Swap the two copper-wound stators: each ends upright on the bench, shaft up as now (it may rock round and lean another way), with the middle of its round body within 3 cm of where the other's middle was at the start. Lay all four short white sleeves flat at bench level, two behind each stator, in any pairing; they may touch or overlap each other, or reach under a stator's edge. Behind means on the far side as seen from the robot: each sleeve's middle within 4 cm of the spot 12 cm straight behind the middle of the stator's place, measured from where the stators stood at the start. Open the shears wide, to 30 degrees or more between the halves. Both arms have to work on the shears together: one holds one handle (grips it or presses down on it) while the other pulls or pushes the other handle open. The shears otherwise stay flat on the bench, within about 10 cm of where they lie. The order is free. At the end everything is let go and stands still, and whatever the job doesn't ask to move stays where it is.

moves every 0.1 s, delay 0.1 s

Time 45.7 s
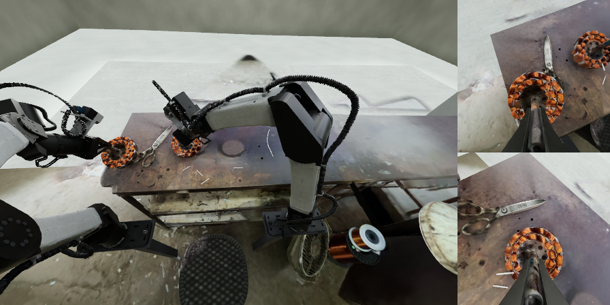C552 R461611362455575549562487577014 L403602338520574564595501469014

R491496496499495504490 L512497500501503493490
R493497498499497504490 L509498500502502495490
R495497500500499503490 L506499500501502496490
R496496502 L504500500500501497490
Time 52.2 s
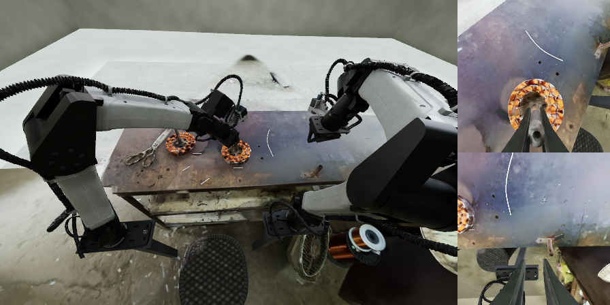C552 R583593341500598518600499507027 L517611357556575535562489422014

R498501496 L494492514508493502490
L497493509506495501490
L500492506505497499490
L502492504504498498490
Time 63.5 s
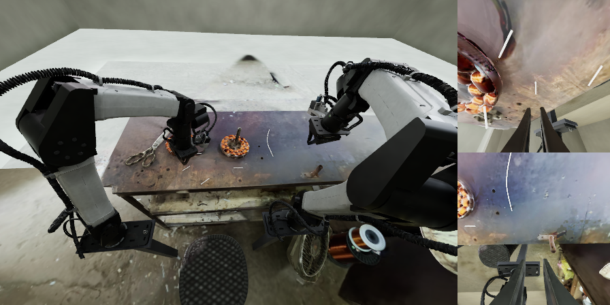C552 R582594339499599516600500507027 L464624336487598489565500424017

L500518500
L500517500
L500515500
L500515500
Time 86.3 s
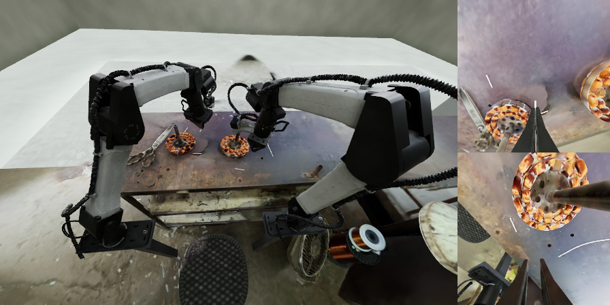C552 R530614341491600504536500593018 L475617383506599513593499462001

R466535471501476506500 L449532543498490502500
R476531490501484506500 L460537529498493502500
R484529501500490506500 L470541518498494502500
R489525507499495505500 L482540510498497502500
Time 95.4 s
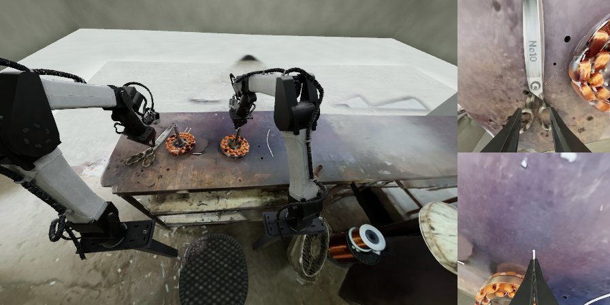C552 R519628393480598506591516538006 L423625360504599514594501466043

R491518495497498503508 L502499500
R491518494497498503500
R492517494497498502500
R494513496497499502500
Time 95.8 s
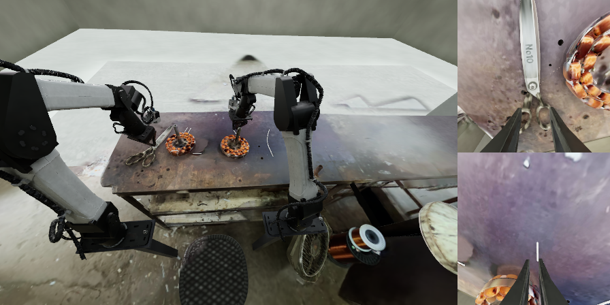C552 R517629392479598505591518538014 L424624360506599515594500465043

R497508499
R500502500
hold
hold
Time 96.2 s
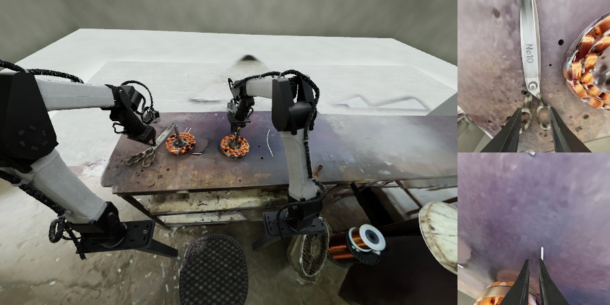C552 R516632392477597503590520539014 L423624360506599515594500465043

R502500500
R502500500
R502500500
R502499500
hold
R501492502502496500500 L499509501
R500485504503491501500 L499517502
R491473503507481504500 L499523503
R483462502511472506500 L499526505
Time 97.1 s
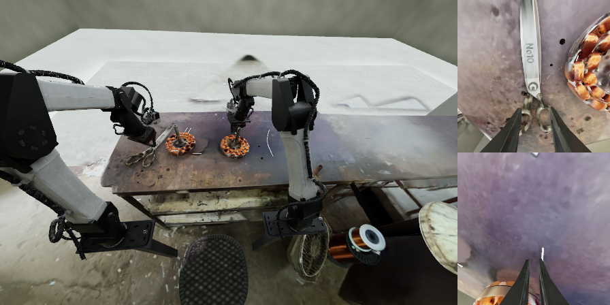C552 R515631392476597503587520544014 L423627359506599516594500466043

R466461491514464508500 L499525505
R453461480516459510500 L500522504
R442462464518455512505 L500518504
R438463455520453513505 L500517503
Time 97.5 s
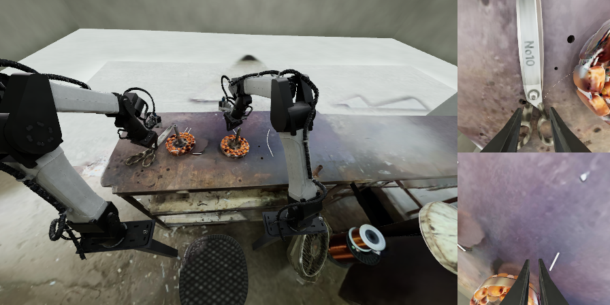C552 R508628389470595501570521568015 L423631360506599516594500466043

R444468449521455514500 L500514502
R447474449522457515500 L500512500
R453481450520461515500 L500509500498500500494
R454485455520464516500 L500509499498500500494
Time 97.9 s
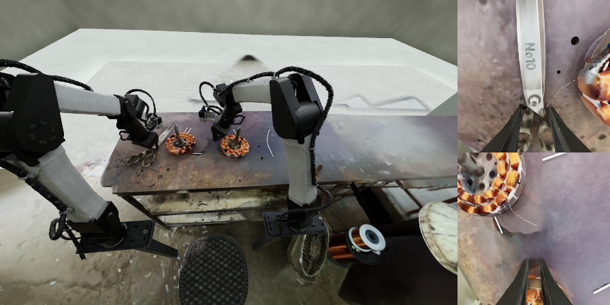C552 R492626369462592496532518593018 L423633361506598517594501466041

R460488470518469515500 L500509499498500500488
R466488481517474514500 L500509499498500500488
R471490496514482512500 L500507498498500500488
R475493501511489510500 L499506498498500501488
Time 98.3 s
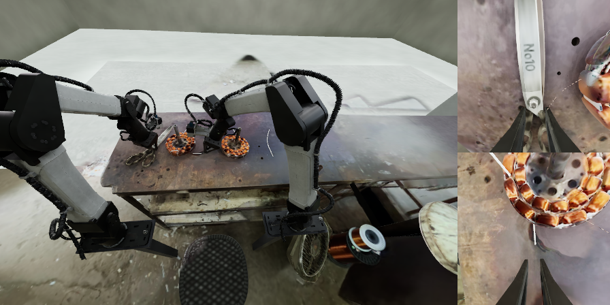C552 R482630356455589492501509600018 L423634361506598517594500466029

R478494504509493508500 L499506498498500501494
R482498502506495506500 L499506498498500501494
R487498501504496505500 L498505497498497500494
R490499500503497504500 L496505495498495500504
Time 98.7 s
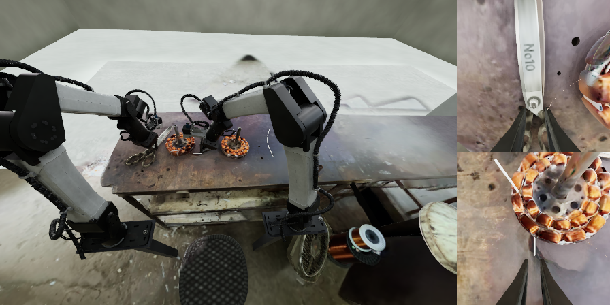C552 R478629357451587496497504600018 L423634361506598517594500466029

R492499499502497503500 L494505493498493500500
R493499499502497502500 L491505491498490500500
R493498499502497502500 L489505488498488501500
R493498499502497502500 L487505486498486501500
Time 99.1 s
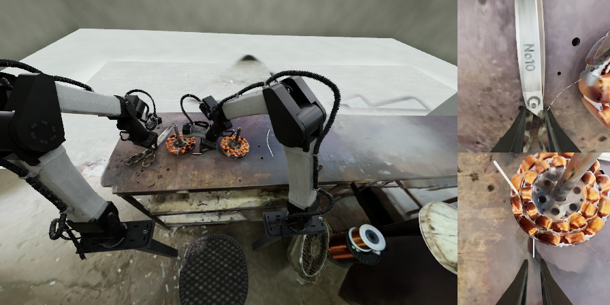C552 R478629357450587496497503600018 L423634361507598518595500468029

R494498499502497502500 L486505483497485501500
R496498500 L485505482496484501500
R498499500 L484505480495484502500
L483505478494484503500
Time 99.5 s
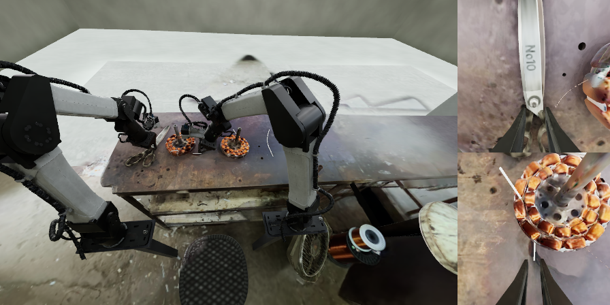C552 R477629357449586496495501600018 L422634361507597522597498476029

L483505476493484503500
L482506474493484503500
L482506473492485504500
L483507473492487504500
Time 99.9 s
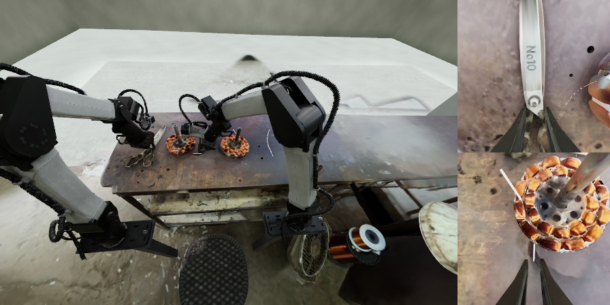C552 R476629357449586497494501600018 L420634361507597524599497484029

L485507474491489505500
L486507475491491505500
L487507475491492505500
L487507475491493505500
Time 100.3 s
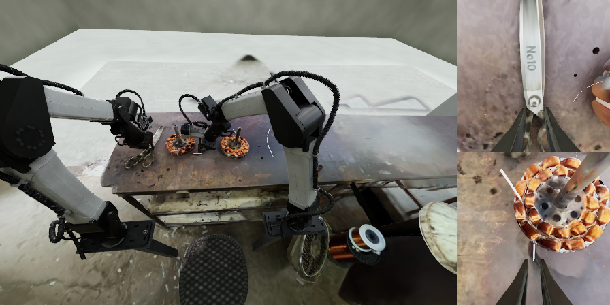C552 R476629357449586497494501600018 L420633361507597525599496488029

L487507475491493505500
L487507475490493505500
L487507475490493505500
L487507475490493505500
L487507475490493505500
L487507475490493505500
L487507475490493505500
L488507475490493505500
L488507475490493505500
L488507475490493505500
L487507475490494505500
L500500500500500500500
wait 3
R499506500 L496499494499498500506
R499512499 L493498489
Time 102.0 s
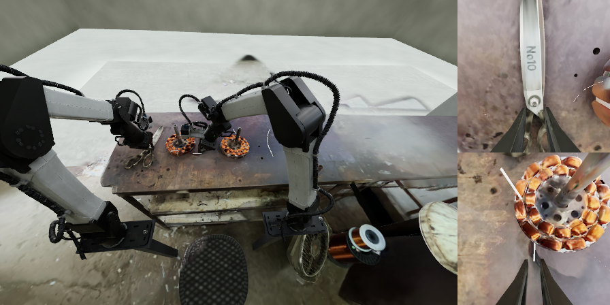C552 R476629357449586496494501600018 L419633361506597525599496489029

R498515499 L491498487499497500500
R498516500 L489499485499496501500
R498512502 L492499487499497501500
R498509503 L495499488498498501500
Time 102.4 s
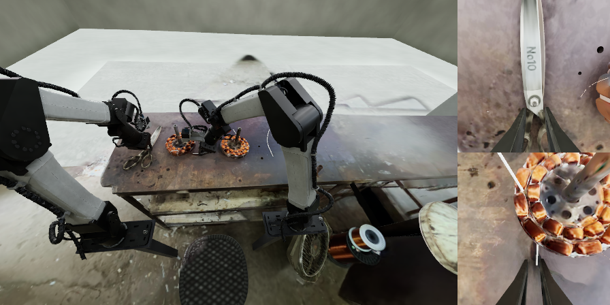C552 R476634356449586496494501600018 L418633359507596527600495491029

R498508503 L496499490498499501517
R499510502 L497499490497499501517
R500512501 L498497493498499501511
R501514500 L498497494
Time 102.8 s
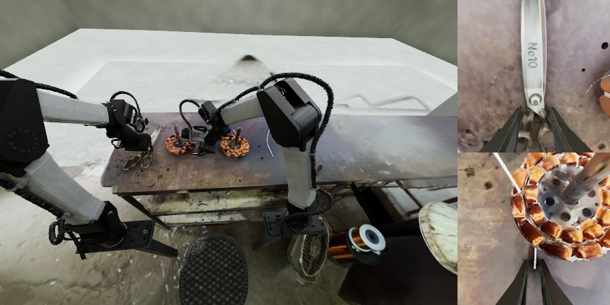C552 R475634357447585497493499600018 L417634358507596526600495492045

R503514500 L498497494
R504514499499501497500 L498497494
R505514499498501497495 L498492494
R506513498498501496495 L499487495
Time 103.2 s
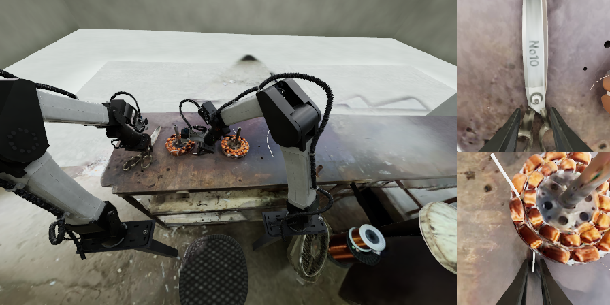C552 R475634357446584497493499600016 L416634357506597525600496493045

R506513499498501496493 L501477499
R506513499499502496494 L501467504
R506513500499502496495 L501462511505501500500
R507513500499502496495 L501461515507501500500
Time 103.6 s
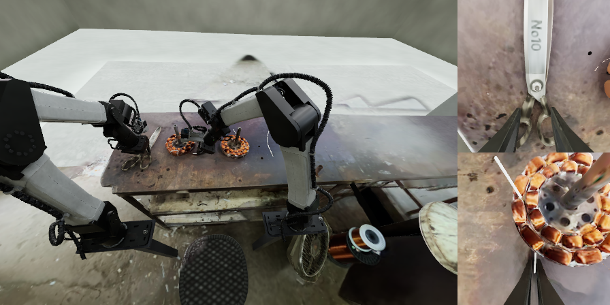C552 R474634356445584496492500600006 L416632353505598518600496494046

R507512500499502495495 L502470517508501500500
R507512501499502495500 L502477516508501500500
R507505500499502495500 L502481517508501500500
R507499500499502495500 L502481519509501499500
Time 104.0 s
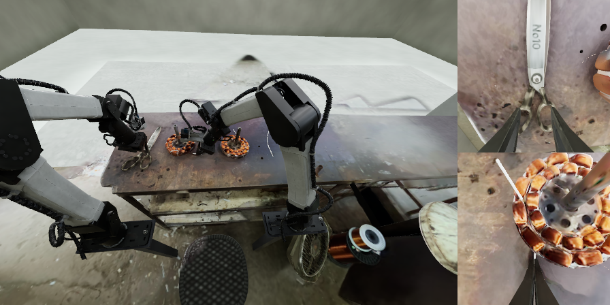C552 R474634356445583496492500600001 L416628352505599517600496494046

R507489501499502495506 L503480521510501499500
R507479501500502495500 L503480522510501499500
R507473501500502496500 L502482519509501500500
R505468501500501497500 L502488514507501500500
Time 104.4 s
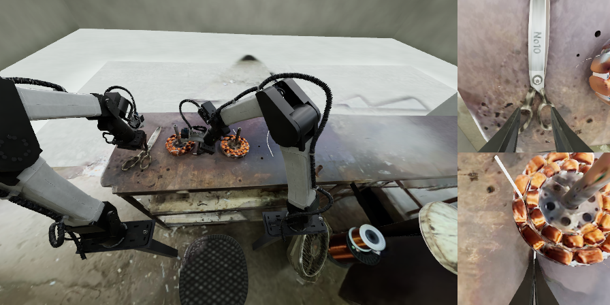C552 R475634356447585496493501600001 L416625354504598520600497494046

R503466502 L503495508504501499500
R501465503 L502499505
R498465505503501502500 L502499505
R496465506504501504500 L502499505
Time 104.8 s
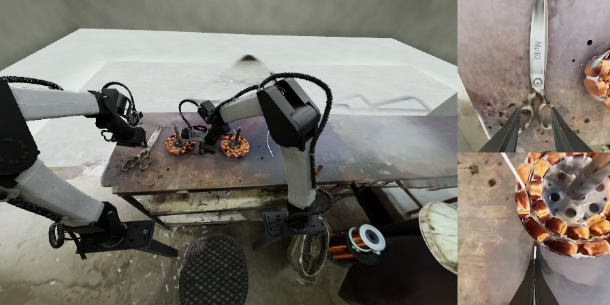C552 R477633355452587493494505600001 L415624355504597522600497494046

R494465507505500504500 L502500504
R494465507505500505500 L502500503
R494465507505500505500 L502500502
R494465507505500505500
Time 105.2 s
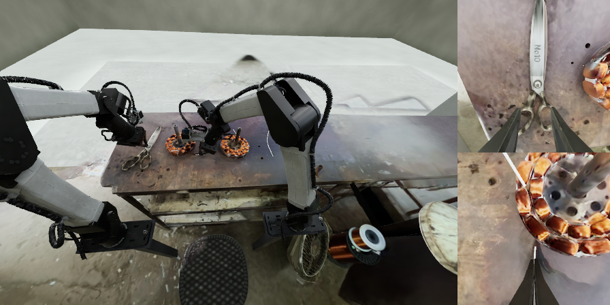C552 R477633355452588493494505600001 L416623356504597524600497494046

R494467507505500505500
R494472506504500505500
R496484504503500503500
R499496501
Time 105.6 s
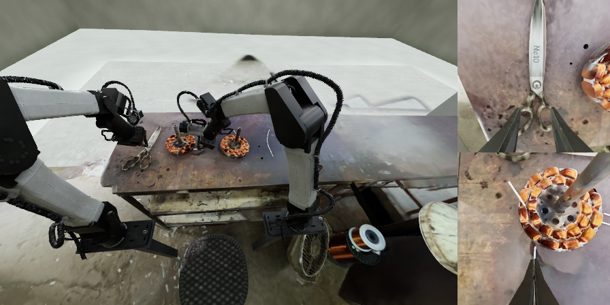C552 R475624357448586497494499600001 L416623356505597524600496493046

R501503499
R501504499
R500503500
R500503500
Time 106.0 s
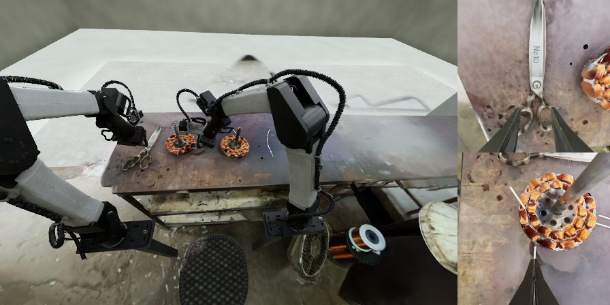C552 R476624357449586497494500600001 L416623356505597524600496493046

R501503500
R501503499
R501503499
R501503499
R501503499
R507502506498505498500 L497500496499501498496
R512501513497510497500 L494498492499502496500
R525497528495521493500 L489498483498504492493
R537494545494531490500 L484497474497506490493
R550490560493540487500 L479498463496509486493
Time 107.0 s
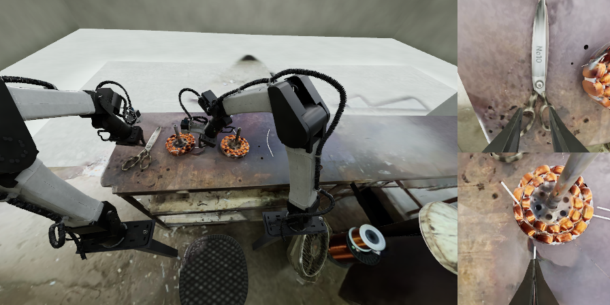C552 R479623360451587499503503600001 L413623356509596525599492493038

R558493565492544486500 L480500453494512483493
R562503558489546483500 L484505449493515479493
R565512550487547482500 L492509450492517476493
R565518539486546482500 L503512460492518476493
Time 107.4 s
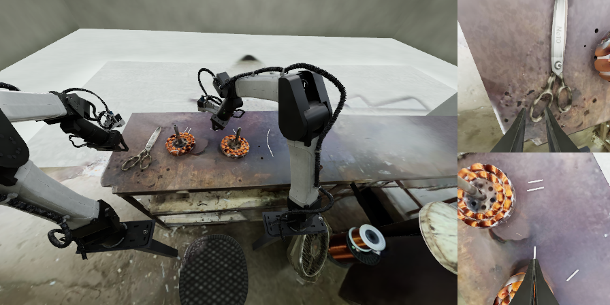C552 R497617383465592515550505587001 L400622345525594522597477489027

R565520531486546482500 L511512471493517477493
R563523525488542484500 L516507480495514481493
R561525521489539485500 L516503484496510484493
R548528512491530487500 L515501486496506488493
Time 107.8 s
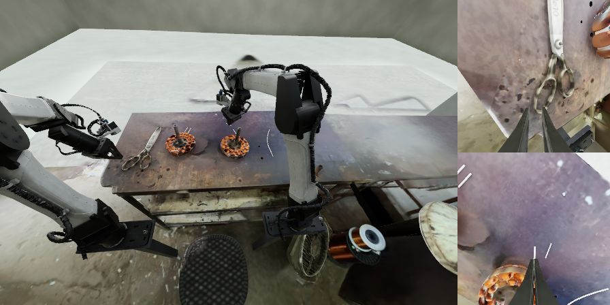C552 R514621393483597515581505559001 L399626341540590515590463478016

R534529506493523489500 L513500486495504490493
R520528499496515492500 L513500486495503492495
R513528497497509494500 L512500487495502492495
R510528495498505495500 L512501487494501493495
